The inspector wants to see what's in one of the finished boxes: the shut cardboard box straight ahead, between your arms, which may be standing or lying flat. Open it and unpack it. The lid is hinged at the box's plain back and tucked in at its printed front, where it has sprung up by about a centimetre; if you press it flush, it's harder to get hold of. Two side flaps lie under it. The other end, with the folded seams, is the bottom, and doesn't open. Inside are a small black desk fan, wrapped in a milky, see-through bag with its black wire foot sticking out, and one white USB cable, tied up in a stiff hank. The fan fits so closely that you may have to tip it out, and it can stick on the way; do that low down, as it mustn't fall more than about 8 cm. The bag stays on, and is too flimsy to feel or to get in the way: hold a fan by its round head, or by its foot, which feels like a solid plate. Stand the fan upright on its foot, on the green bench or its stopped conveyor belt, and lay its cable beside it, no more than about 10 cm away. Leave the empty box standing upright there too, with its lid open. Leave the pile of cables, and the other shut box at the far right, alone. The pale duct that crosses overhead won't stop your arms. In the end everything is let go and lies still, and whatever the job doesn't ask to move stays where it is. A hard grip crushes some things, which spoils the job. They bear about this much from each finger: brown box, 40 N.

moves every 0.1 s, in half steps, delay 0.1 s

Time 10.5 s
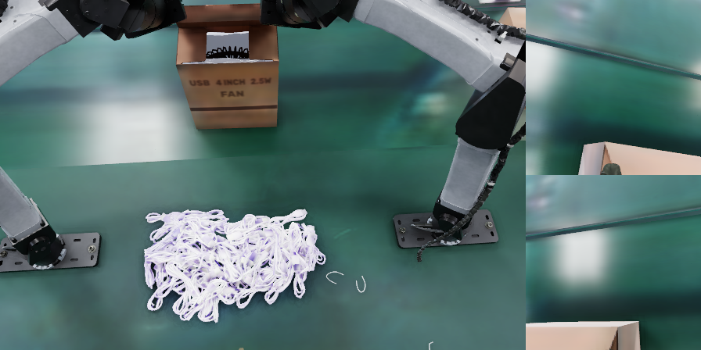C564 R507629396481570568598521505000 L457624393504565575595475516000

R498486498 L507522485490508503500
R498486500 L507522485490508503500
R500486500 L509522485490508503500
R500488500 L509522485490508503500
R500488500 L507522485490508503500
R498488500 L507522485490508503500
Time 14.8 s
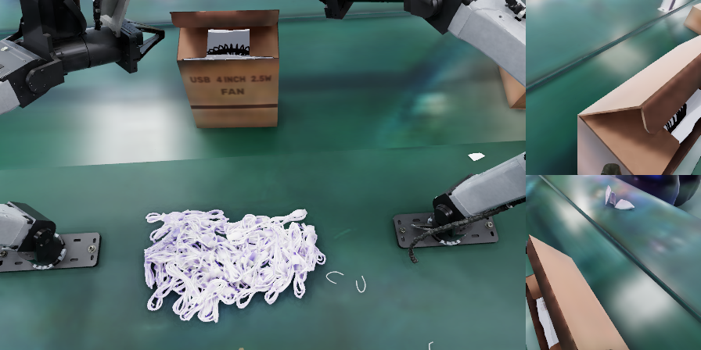C564 R513613393417537542546501589000 L455633386569540560570485430000

R536626477483450464500 L484506501534534507500
R534624479475464466500 L513506507524522506500
R536616479468480469500 L537512519515508507500
R536610477462492471500 L544510532505504508500
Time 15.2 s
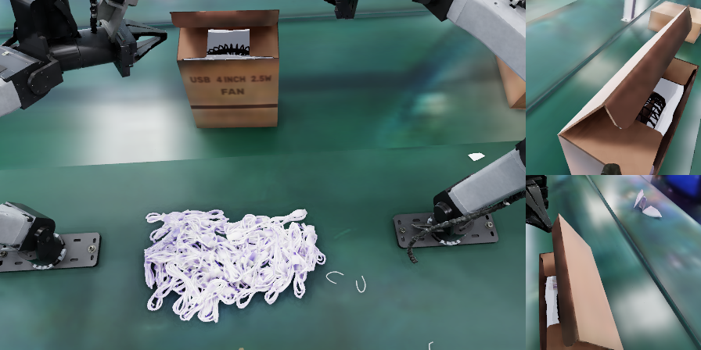C564 R513616392411537526523487596000 L459633385583531547551496414000

R538606483460500473500 L541494539503504506500
R539608487458504472500 L510466555506508504500
R539608491456506472500 L487458555506516504500
R537606489456506472500 L472464566501518508500
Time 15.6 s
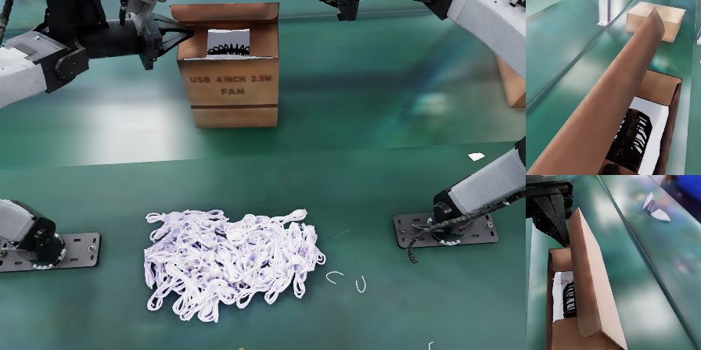C564 R514616392410537525521486597000 L469631388588529538540498408000

R528596480458504474500 L464476573497516510500
R522578472464502479500 L466502577493514511500
R519558469471502484500 L468524578489510513500
R516542475477502488500 L468546578487502513500
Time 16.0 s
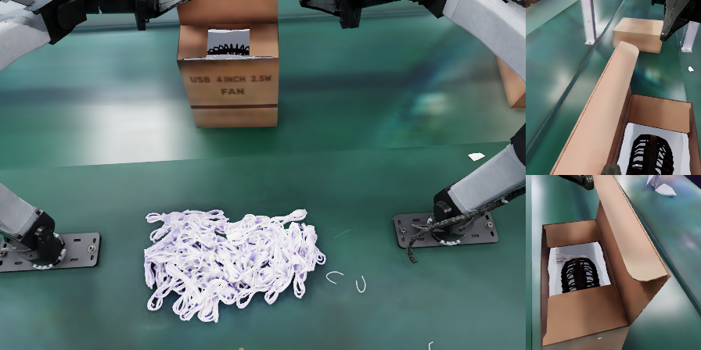C564 R516624393413545522522494597000 L469622399593525526526502403000

R514530479483502491500 L466558577487494513500
R511518485487502493500 L464572571487490513500
R509512489490502495500 L462576573489486511500
R507506493494502496500 L434552549491484511500
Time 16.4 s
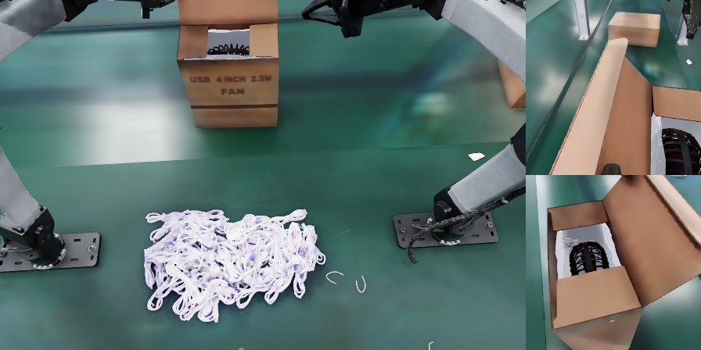C564 R517629390416550518521501598000 L469630409594527518519500402000

R504500496 L405524528493484509500
R502496500 L408502517497482510500
R500492502 L409496486493484513500
R498490502 L415490455492486519500
